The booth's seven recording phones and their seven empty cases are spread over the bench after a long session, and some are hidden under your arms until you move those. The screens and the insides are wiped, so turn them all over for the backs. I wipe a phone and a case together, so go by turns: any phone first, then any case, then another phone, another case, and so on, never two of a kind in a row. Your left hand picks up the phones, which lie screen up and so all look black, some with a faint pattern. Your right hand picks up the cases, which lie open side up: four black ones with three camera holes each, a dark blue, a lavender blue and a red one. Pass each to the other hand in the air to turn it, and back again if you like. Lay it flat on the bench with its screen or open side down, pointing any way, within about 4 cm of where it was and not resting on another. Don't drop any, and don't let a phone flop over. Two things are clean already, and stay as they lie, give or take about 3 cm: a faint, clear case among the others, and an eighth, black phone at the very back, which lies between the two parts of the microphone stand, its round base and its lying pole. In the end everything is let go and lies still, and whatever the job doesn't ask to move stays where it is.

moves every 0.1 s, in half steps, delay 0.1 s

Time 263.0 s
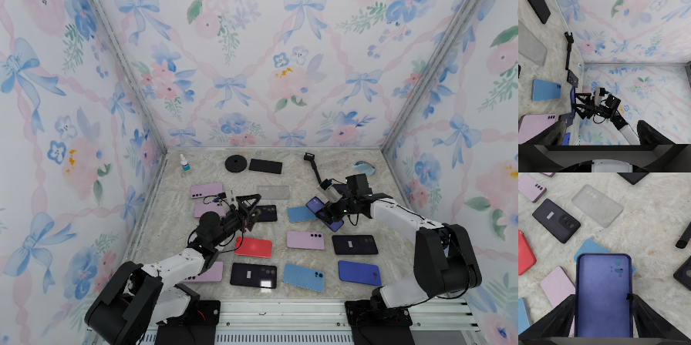C551 R557698363449577537575520563071 L504667357576499564498400500092

R426406582514574576490
R424400577513568580490
R422392567510560587490
R422388559507554593490
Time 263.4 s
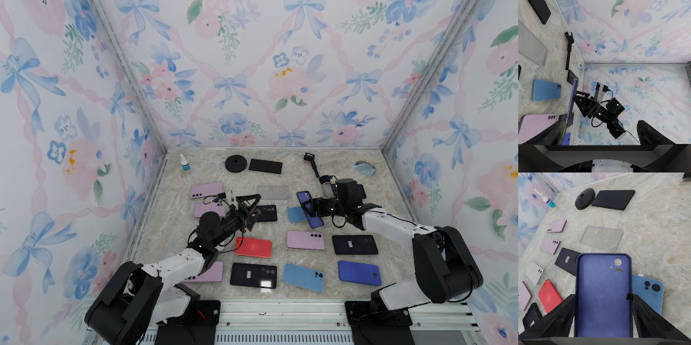C551 R544693368441562552581547535071 L504667356576499564498400500092

R422386544502548598490
R423382532499542602490
R428372517494534605490
R431364507493530611490
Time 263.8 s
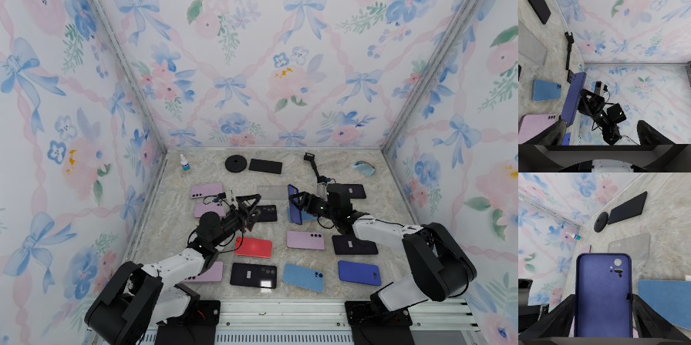C551 R531686369431542559560579514071 L504667356576499564498400500092

R443362497492522606490
R453364491491518602490
R474376497497514583490
R487388504504514566490
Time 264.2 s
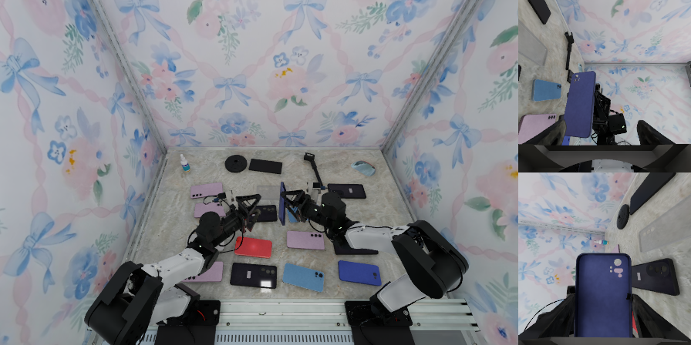C551 R521677366422520560522597497071 L504667356576499564498400500092

R502408513510512545490
R507426516514512531490
R511438516516512521490
R512444514517512515490
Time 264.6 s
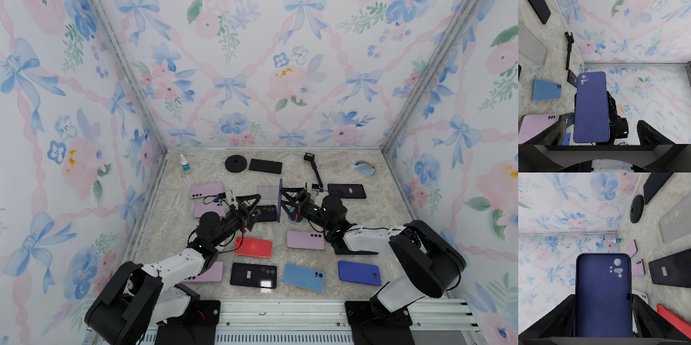C551 R519671365421508561504600492071 L504667356576499564498400500092

R512446514518512514490
R512446514518510512490
R508450510516508511490
R507456507515506509490
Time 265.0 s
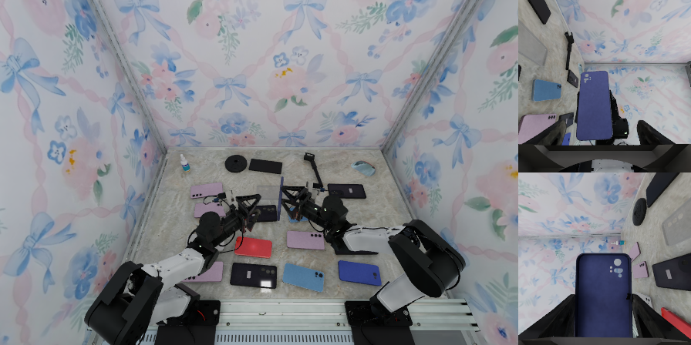C551 R520669366423506563502600493071 L504667356576499564498400500092

R505464505513504508490
R502472502509502506490
R502480500506500503490
R500488498
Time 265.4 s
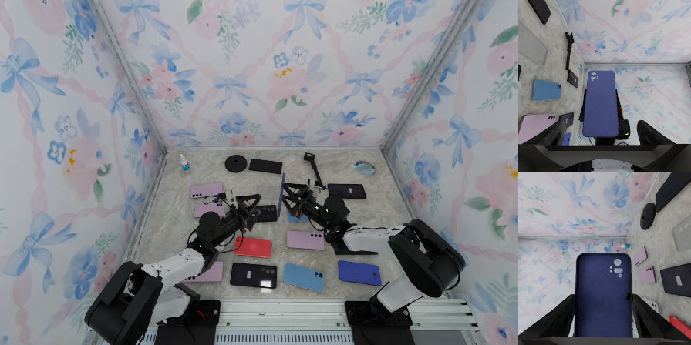C551 R521665367424500565499600498071 L504667356576499564498400500092

R500492498
hold
hold
R498504500
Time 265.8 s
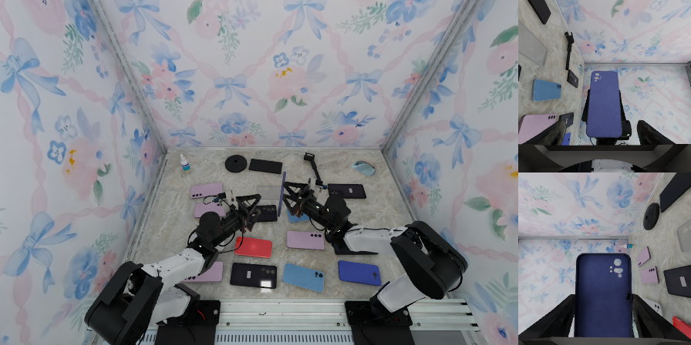C551 R521664367424499565498600499071 L504667356576499564498400500092

R498504502
R498504502
R498504500
R498504502
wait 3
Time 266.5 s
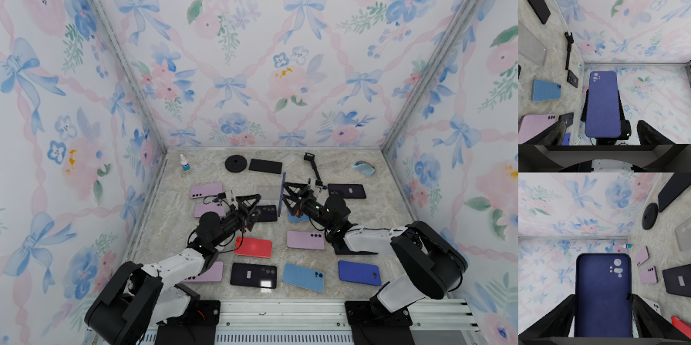C551 R521664367424499565498600499071 L504667356576498564498400500092

hold
hold
hold
hold
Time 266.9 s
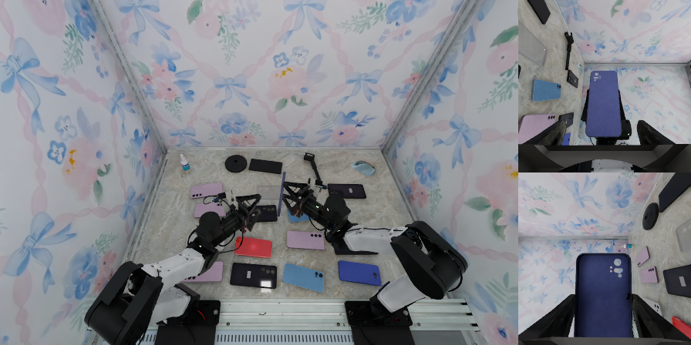C551 R521664367424499565498600499071 L504667356576498564498400500092

hold
L514500503
L526500505
L550500514498500500500
L566496527
L557486531
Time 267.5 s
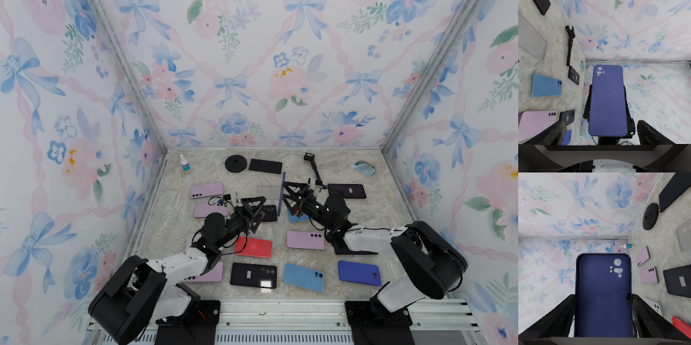C551 R521664367424499565498600499071 L510670355578501562500400502092

L539478530503494494500
L514480523503492494500
L506484520503494496500
L503486515
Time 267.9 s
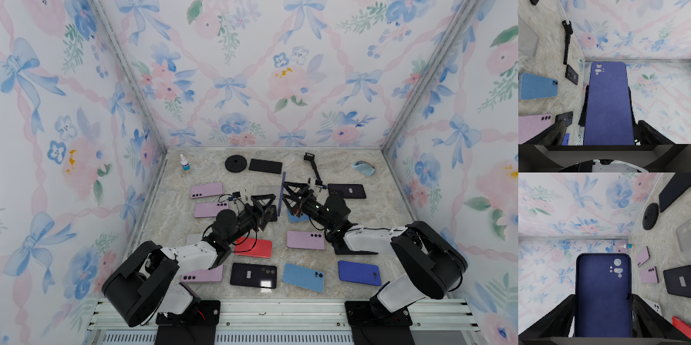C551 R521664367424499565498600499071 L516669357578500562499400501092

L506488513
L506488513
L506488513
L514490513
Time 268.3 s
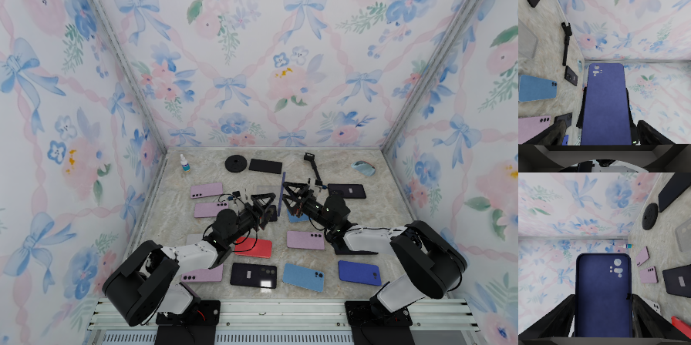C551 R521664367424499565498600499071 L516668359577499563499400500092

L522496510
L531502510
L531502510
L519500508
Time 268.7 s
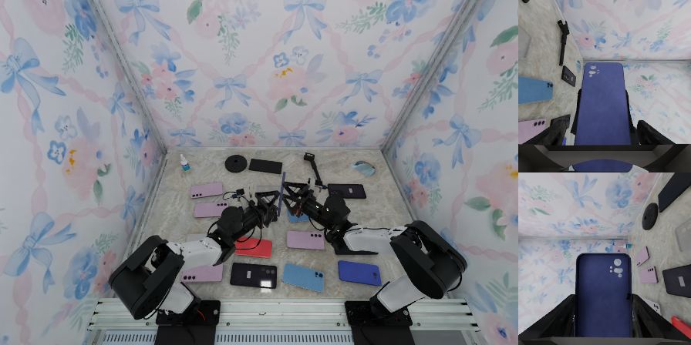C551 R521664367424500565498600499071 L520668360578499563499400500092

L507498505
L502498502
hold
hold
